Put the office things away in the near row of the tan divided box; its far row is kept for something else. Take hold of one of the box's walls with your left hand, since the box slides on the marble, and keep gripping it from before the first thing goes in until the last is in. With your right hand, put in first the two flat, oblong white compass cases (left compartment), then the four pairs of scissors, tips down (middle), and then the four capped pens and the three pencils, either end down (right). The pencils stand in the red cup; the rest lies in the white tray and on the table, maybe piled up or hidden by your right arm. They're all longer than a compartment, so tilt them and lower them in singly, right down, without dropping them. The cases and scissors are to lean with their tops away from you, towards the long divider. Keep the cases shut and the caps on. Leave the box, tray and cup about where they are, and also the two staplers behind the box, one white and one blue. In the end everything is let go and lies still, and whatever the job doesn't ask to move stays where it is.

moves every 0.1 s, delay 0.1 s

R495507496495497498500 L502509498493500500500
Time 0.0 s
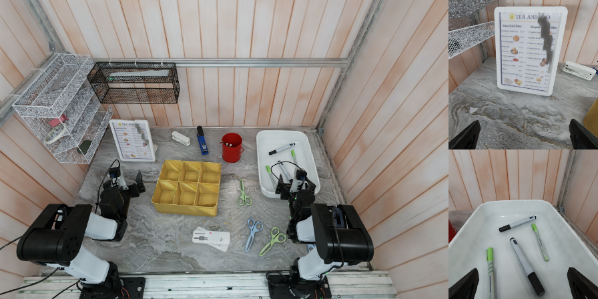C551 R563695377511518598599501488095 L397693380484518597599499517095

R489514492489493497500 L505518497486501500500
R481514485485489494500 L509518497479502500494
R476511479483485492500 L514514498477503499494
R469508474482482490500 L518507500475503499481
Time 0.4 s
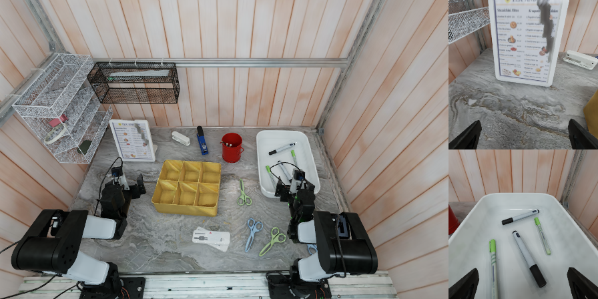C551 R561696375507525597600498493095 L399695379485529595599501515091

R464511471480480489500 L521508499472504499484
R461513469479480487495 L521509498469504499479
R462511469480480486495 L520510495468503499487
R462508469481481486494 L520510493467503499482
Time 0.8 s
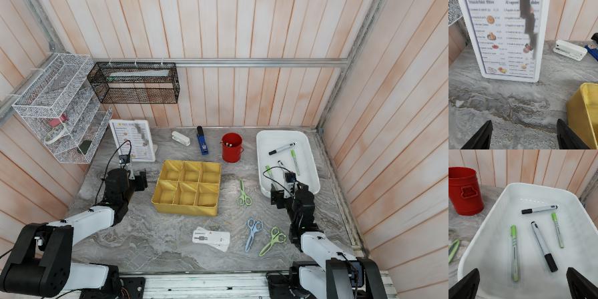C551 R551694367493536593599489512092 L406691383491547588600502509065

R463505468482482485500 L522509492467504499488
R462505468482483485495 L521510493468504500484
R465504469483485485500 L521511493469505500489
R479504477487491488500 L515514489475503500494
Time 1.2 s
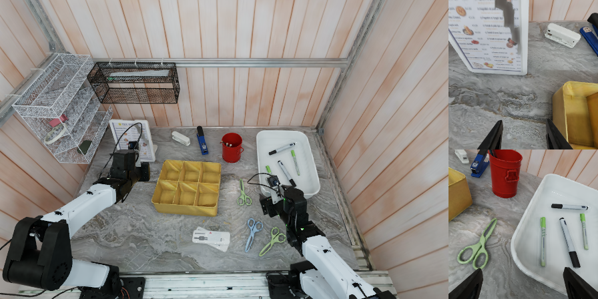C551 R537693359479551584592481535085 L413688387494567574600504504043

R480502478489492488500 L515510490476503499500
R478500478490491488500 L516507492476503499500
R477495481492491491500 L516503496480503499500
R476494482492490491495 L517502496480503499500
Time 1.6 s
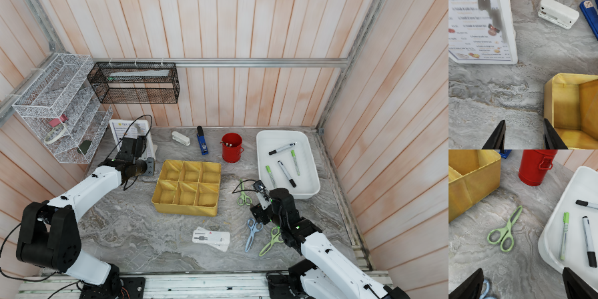C551 R526694351473563572582476552084 L419688389497581559600504499040

R475497480491490491495 L517504492478503499500
R475497481492491492500 L515504494480503499500
R473497481491490492500 L514504492481503499500
R472497480491490492500 L512505489481503499500
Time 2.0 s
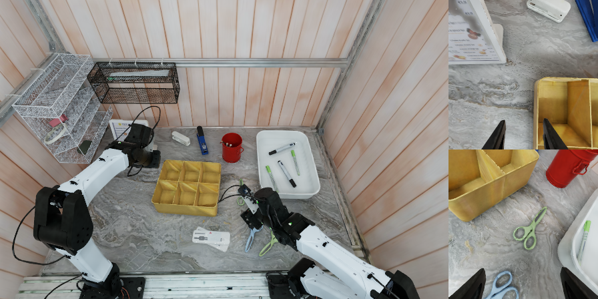C551 R518694345469571564573475563080 L423687391499588548600503495040

R475497483492491493500 L511504490483502499500
R473498481491490493500 L510504491485502499500
R472499480490489492500 L508504490487501500500
R475498483492490493500 L506504491489501500500
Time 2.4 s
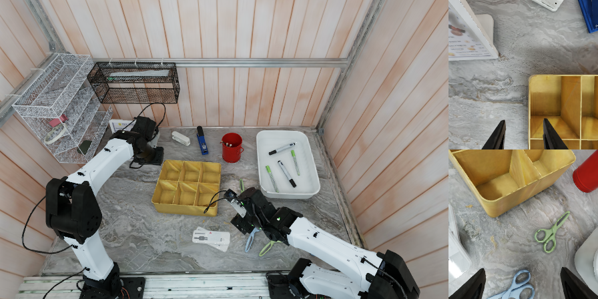C551 R509694340468579552562476575080 L426686392501593537600502493040

R473499481491488493500 L505504491492501500500
R471501478489487492500 L503505491494500500500
R476500481491489494500 L502504492495500500500
R474502479490487493500 L502503494496500500500
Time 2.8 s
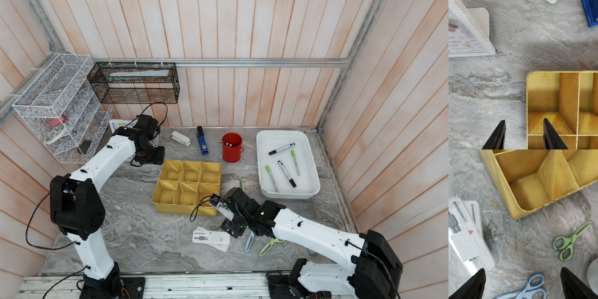C551 R499695335468586541550478584080 L427687392501594533600502492040

R474503477488485492500 L502503494496500500500
R466505476487482490500 L502503495496500500500
R464506476486480490500 L503503495496500500500
R478504480490485492500 L503503495496500500500
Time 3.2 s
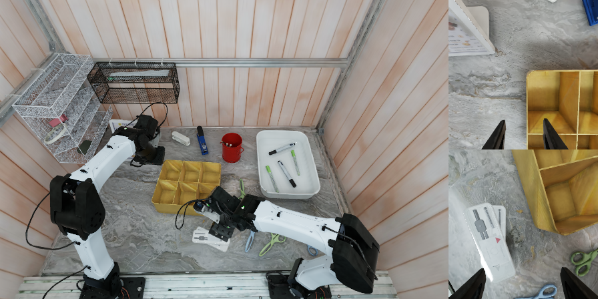C551 R489696331471592527537485592080 L427687391501594533600502492040

R482504483490486492500 L503503496496500500500
R484503484491487492500 L502503496497500500500
R481503486491487493500 L502503496497500500500
R487503487493490495500 L502503496497500500500
